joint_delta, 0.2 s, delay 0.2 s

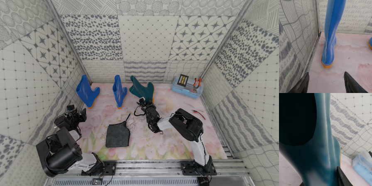R joints 46 126 58 65 42 -31, 444 -8 115, 100 6 -6, 9 -84 54, 38. L joints 43 88 26 43 36 12, 338 495 128, 96 10 -27, 10 -99 1, 61. Camera -43 64 801, 63 -1 -77, 0 -100 1

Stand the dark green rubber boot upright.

R509552509532508735462 L500500500500500500501
